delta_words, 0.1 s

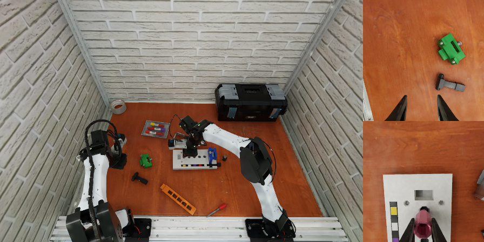R 23 832 447, -33 94 -2, -2 1 100, 20. L -276 762 368, 7 93 36, 98 0 -19, 38. Camera 895, 1 78 62, 100 -1 0

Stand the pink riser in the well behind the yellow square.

R left 1 down 1 tipaway 0 close 20 L right 0 open 1
